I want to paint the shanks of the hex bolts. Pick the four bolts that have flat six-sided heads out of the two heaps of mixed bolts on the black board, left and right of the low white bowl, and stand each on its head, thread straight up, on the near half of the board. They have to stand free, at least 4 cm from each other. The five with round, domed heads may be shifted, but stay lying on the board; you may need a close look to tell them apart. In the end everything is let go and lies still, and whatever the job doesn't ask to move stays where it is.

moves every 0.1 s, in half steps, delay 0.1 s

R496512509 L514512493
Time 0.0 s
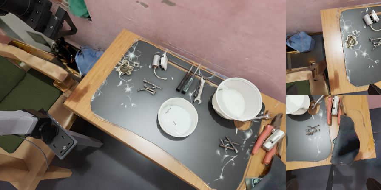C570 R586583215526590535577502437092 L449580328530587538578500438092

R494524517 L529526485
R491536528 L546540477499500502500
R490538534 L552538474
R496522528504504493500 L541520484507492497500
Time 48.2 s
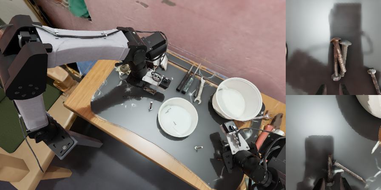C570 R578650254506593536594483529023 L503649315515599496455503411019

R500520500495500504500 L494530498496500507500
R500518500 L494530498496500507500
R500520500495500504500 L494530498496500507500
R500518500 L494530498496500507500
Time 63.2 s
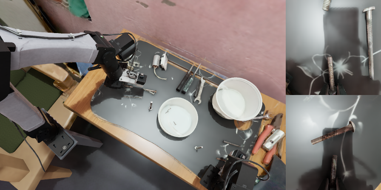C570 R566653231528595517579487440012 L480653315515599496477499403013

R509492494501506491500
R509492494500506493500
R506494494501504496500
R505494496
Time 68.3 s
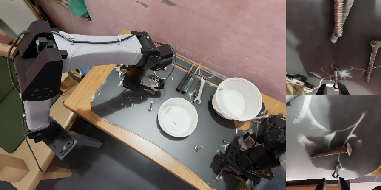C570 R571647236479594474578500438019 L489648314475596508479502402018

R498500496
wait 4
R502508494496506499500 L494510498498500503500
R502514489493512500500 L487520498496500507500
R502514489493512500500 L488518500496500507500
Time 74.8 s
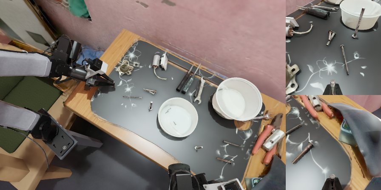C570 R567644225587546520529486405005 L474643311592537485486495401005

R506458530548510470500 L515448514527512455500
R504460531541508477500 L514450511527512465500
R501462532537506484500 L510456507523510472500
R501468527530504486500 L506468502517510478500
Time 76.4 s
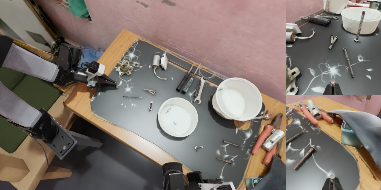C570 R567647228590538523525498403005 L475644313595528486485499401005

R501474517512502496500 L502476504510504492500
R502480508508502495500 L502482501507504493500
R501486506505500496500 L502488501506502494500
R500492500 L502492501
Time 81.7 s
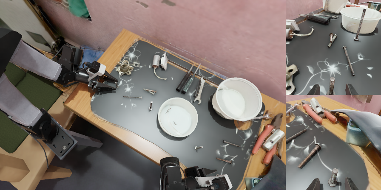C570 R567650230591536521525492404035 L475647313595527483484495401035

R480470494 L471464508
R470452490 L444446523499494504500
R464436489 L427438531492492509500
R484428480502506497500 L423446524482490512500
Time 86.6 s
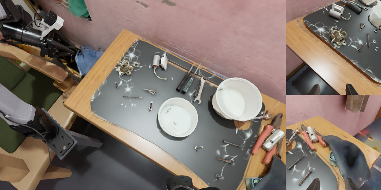C570 R567618220591535521525494403035 L437624339586552500512479403035

done
